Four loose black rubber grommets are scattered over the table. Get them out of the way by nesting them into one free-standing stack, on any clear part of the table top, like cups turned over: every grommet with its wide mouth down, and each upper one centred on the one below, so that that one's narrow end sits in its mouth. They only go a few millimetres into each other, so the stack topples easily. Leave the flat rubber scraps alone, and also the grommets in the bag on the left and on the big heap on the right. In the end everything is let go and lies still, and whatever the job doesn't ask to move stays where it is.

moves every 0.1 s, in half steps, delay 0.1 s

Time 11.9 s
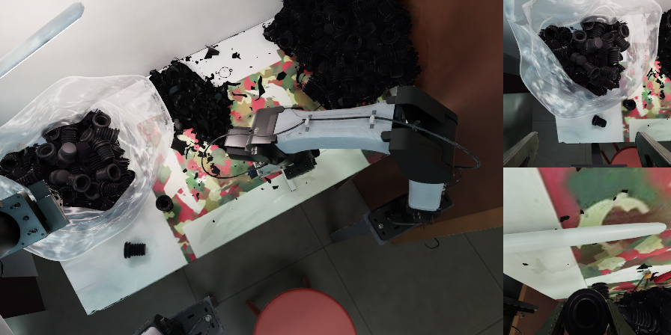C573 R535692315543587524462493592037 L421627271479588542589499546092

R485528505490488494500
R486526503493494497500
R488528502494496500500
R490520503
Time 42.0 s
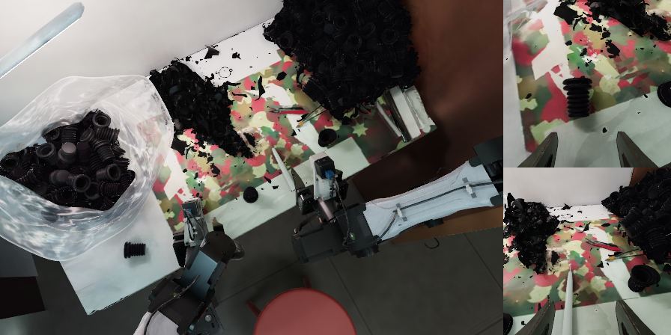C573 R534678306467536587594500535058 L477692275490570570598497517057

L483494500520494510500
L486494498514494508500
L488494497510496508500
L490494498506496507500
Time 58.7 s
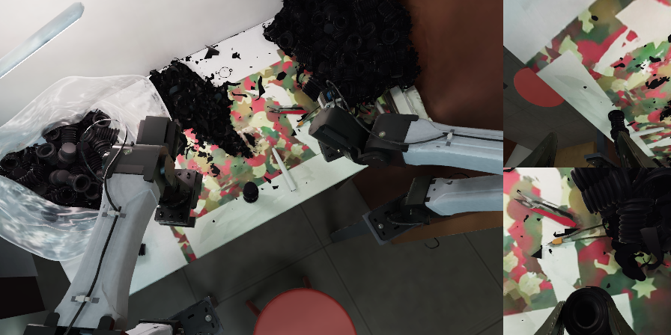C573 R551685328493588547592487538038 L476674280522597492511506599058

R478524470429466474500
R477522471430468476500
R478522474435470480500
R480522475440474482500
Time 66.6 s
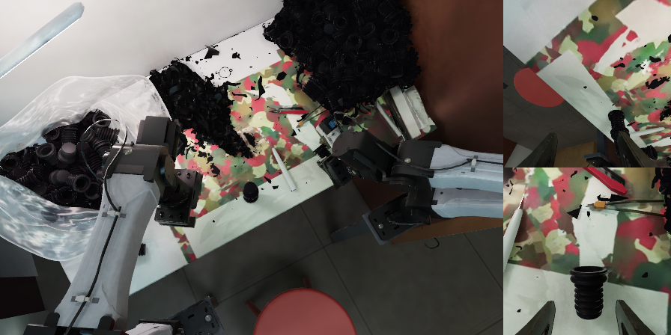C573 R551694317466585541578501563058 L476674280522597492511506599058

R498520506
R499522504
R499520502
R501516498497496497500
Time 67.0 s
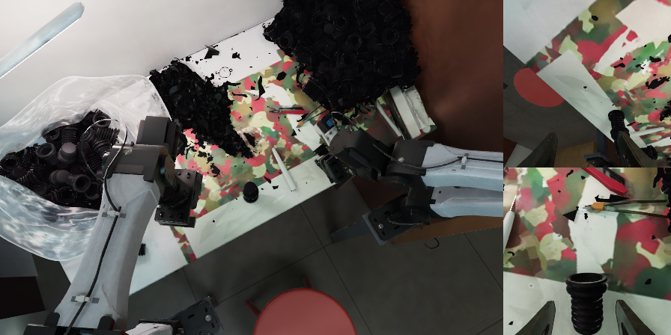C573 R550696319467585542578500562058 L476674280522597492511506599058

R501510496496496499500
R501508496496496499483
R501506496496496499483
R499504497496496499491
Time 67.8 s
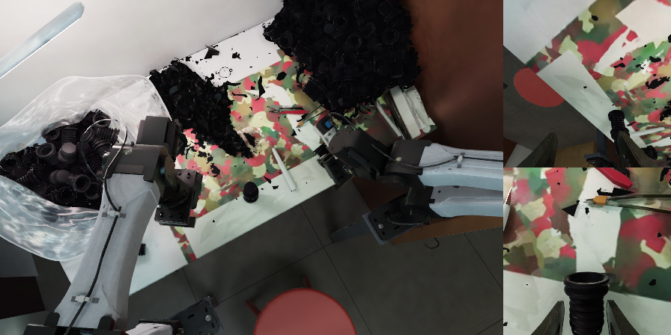C573 R550698318467586540577500564041 L476674280522597492511506599058

R500500500500500500483
R500500500500500500492
R500500500500502500495
R499498502500502500495
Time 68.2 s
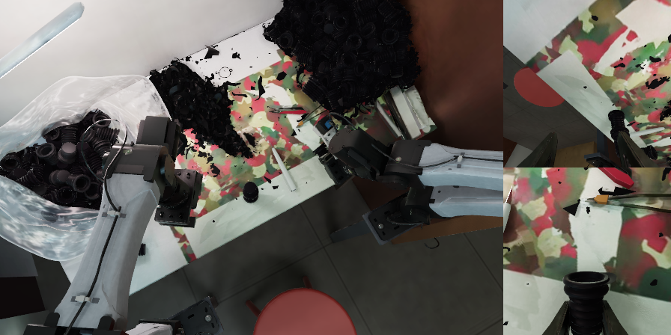C573 R550698318467586539577501564029 L476674280522597492511506599058

R499498502500500500495
R499498502500500500505
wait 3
R499486502 L494504498500498504500
R499474502 L488506493501498509500
R493456497493504501500 L476512484501496518500
R480440496488508504500 L465516480504494527500
R456416491477514510500 L447522472505492541500
R443406486467522513500 L431528468506490550500
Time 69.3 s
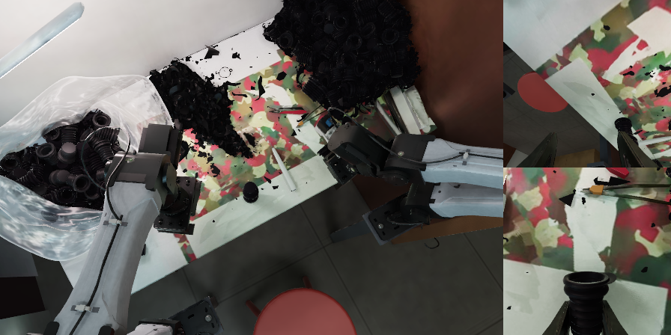C573 R552694317473590534578499563029 L473676276514599492510507599058

R432404475452528511500 L417532460508488561500
R426406468444534510500 L409534459507486568500
R422410464437538511500 L412530462508486566500
R421416460433542512500 L416524468510486562500
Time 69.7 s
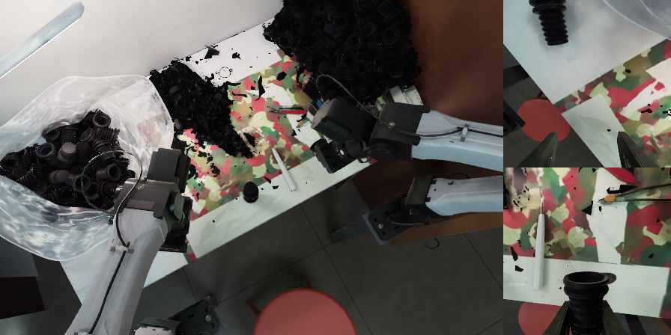C573 R546682314479596518584509553029 L465681270492599494506507600058

R421424455432542509500 L426516475509488553500
R420428453430542508500 L435510480509488547500
R421436451428540508500 L445508487510490540500
R423440450428540508500 L452506490507492535500
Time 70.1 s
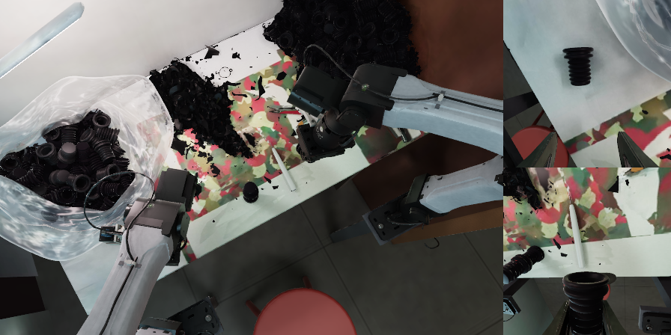C573 R536671309481598490593521529029 L455686263468595495500505600058

R424448448427540505500 L460502493507494531500
R427450447426540503500 L464502494507496526500
R427458447424540502500 L469500496506496522500
R426462449422540501500 L473500498505496519500
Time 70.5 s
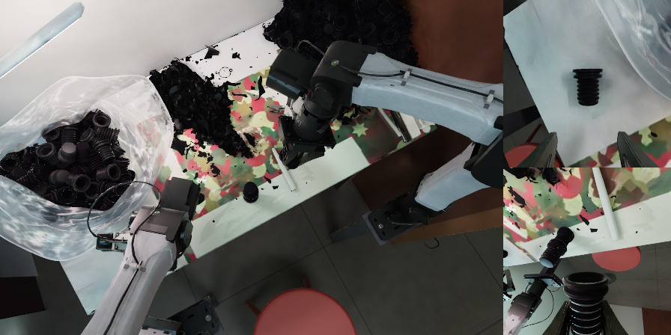C573 R524666303476588459597526498029 L450688261455589495496503600058

R428468448422540501500 L480498501505498515500
R429470450423538499500 L486498503504498510500
R434474454429536500500 L490496504505500509500
R444484458432532497500 L491496505505500509500
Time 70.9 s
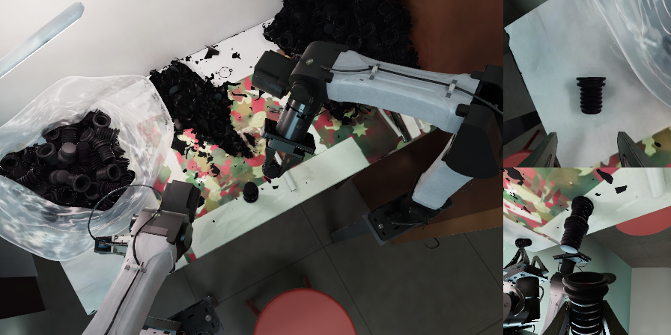C573 R515665297467572439594521474029 L448688260451587495495503600058

R460494460438526493500 L491496505503500508500
R473504461442522488500 L490498504503498508500
R479508466451518489500 L492498503502498505500
R484510470455514488500 L495500502
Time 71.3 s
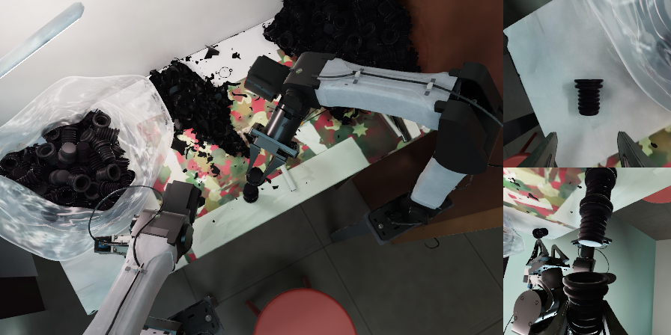C573 R506665295455554429588514455029 L448688260450586497495501600058

R491512473461510489500
R494516476468508489500
R499516480475504492500
R502516484481502493500
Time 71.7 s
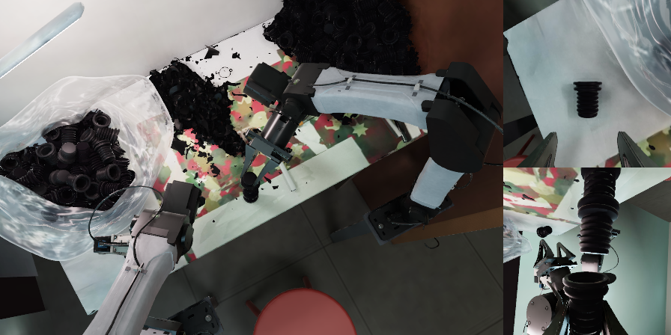C573 R503669294450544426584506446029 L447688261448586498495500600058

R504510484485500494500
R504506484487500495500
R502502484489498496500
R502502484491498496500
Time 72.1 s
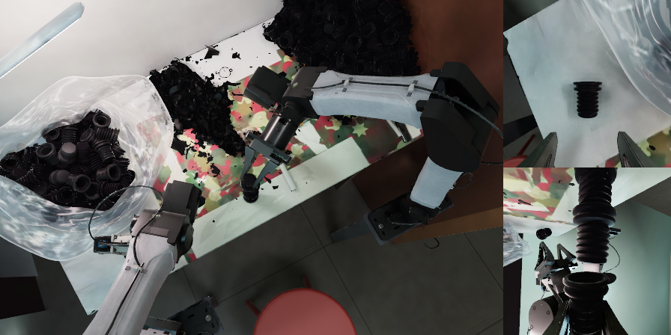C573 R503670293450543425584503445029 L447688261448586497495500600058

R504500484491498496500
R504500484491498496500
R503500486493498497500
R502500490494498498500
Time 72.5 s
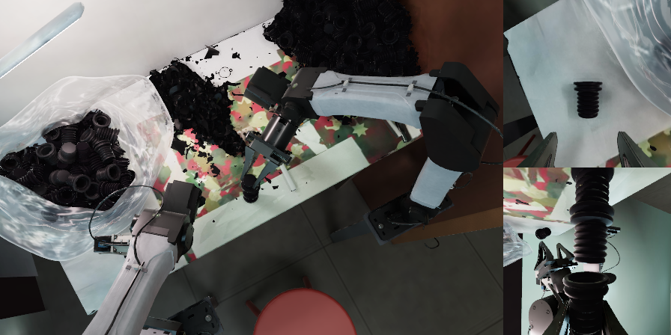C573 R503670293450542425583501445029 L447688261448585497495500600058

R501500492
R502500494
R501500496
hold
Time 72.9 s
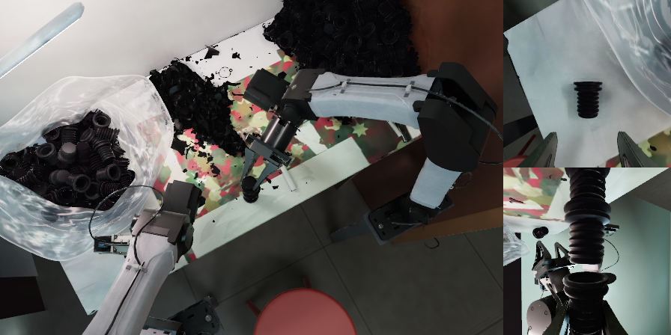C573 R503670292450540423584500445029 L447688261448585497495500600058

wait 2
R500502504
R500506506
R500508506499502502500
R497508507
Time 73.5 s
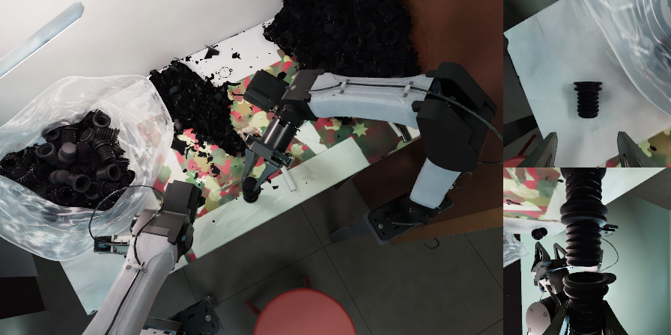C573 R503671291451541423584498446029 L447688261448585497495500600058

R498508506
R498506506
R498506506
R498504506
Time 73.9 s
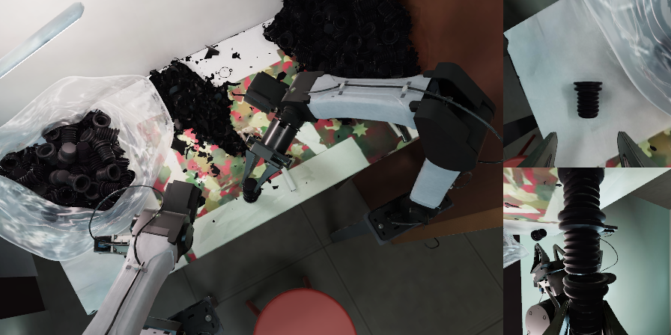C573 R504672291451540423584498446029 L447688261448585497495500600058

R496502505
R496502505
R498502506
R499502504
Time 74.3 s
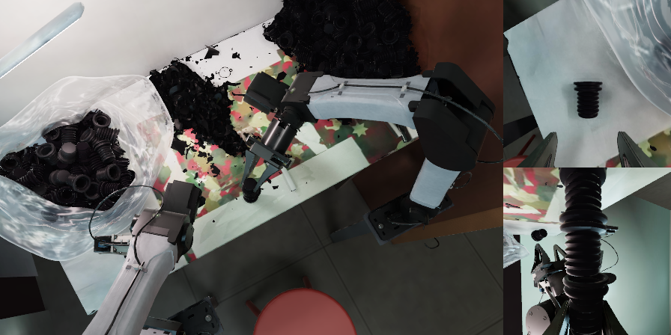C573 R503672291451540423584499446029 L447688261448585497495500600058

hold
hold
hold
hold
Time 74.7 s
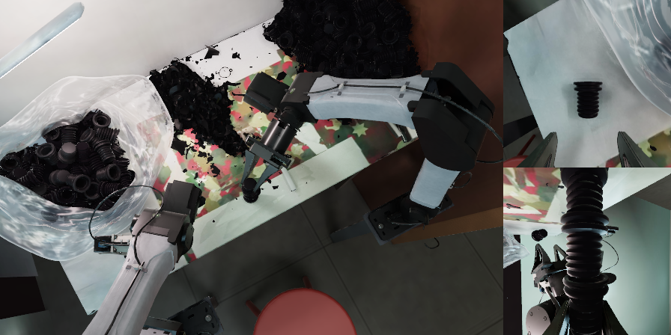C573 R503672291450540423584499446029 L447688261448585497495500600058

R500494504
R500490506
R500490506
R497490507
R495492507
R495494507
R495494507
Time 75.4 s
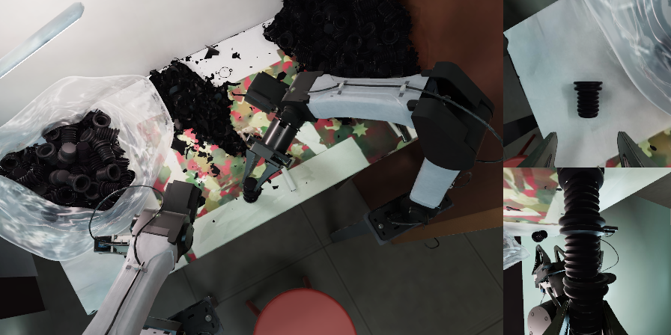C573 R504673292451540423584497445029 L447688261448586497495500600058

R495496507
R495494507
R496494505
R496492505
R496492505
R496492505
R494492504
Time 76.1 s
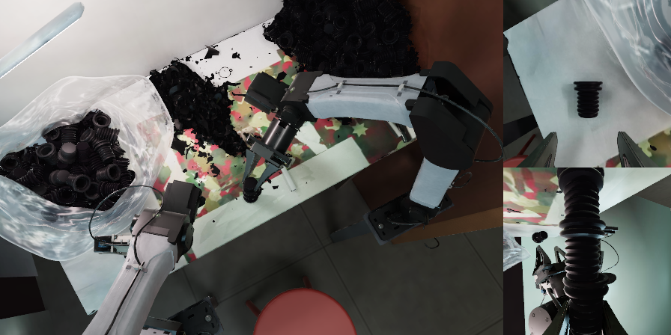C573 R504673292451540423583497445029 L447688261448586497495500600058

R494492504
R494492504
R495494502
R497496501
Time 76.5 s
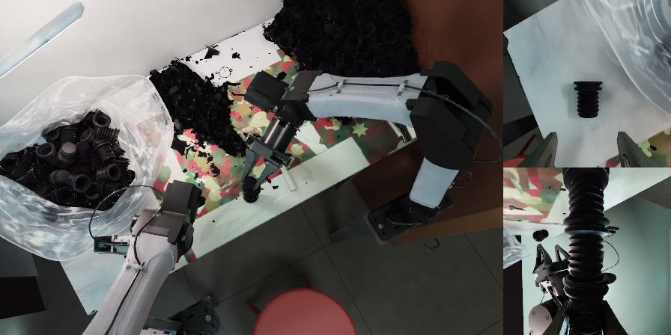C573 R503673292450540423584499445029 L447688261448586497495500600058

hold
hold
R499502502500502500500 L492510499
R500506500 L483520500
R500508500499502497500 L473534491
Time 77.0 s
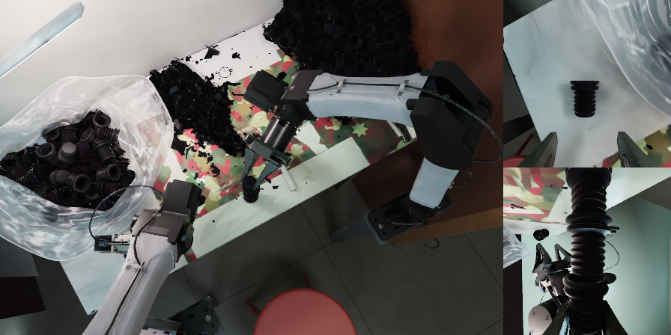C573 R503672293450540423584499445029 L447688262449586499494497600058

R503510499498502495500 L465546480491502501500
R503510499498502495500 L466546478488504502500
R503510499498502495500 L470542477488506502500
R503510499498502495540 L477534478488506502500
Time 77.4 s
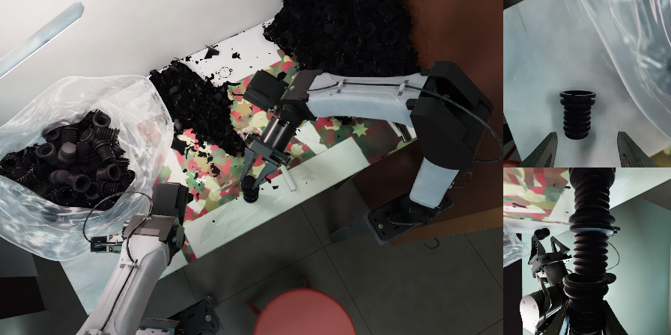C573 R503672293450540423584500445029 L443694263450586501492495600058

R503510499498502495540 L481528477488506504500
R503510499498502495522 L487520480488506502500
R503510497 L491514479490504503500
R510502506 L492508482490504503500
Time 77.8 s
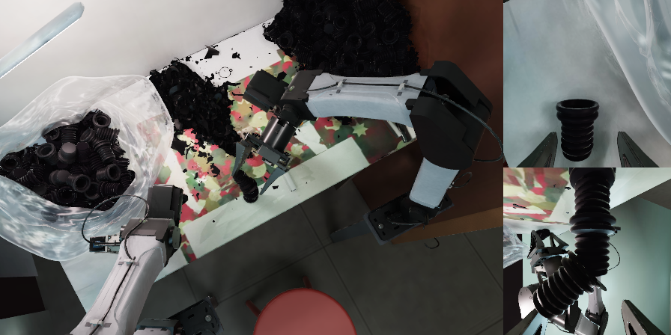C573 R503672293450540423584500445069 L441698263450586500494496600058

R518496514 L494508483492502503500
R527484530 L494508483492502503500
R525470545506498507500 L494506483492502503500
R525458555517494516489 L494504487495502502500
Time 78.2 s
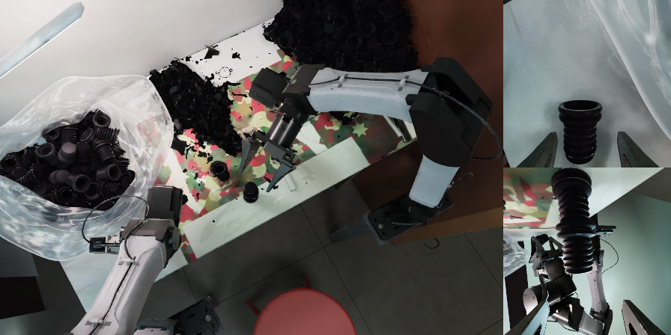C573 R507672295451540422582490443070 L441698262450586499494498600058

R530456559529490520489 L495502491
R535464553544484524494 L496500494
R538474545555480524500 L496498499
R542474536560476522500
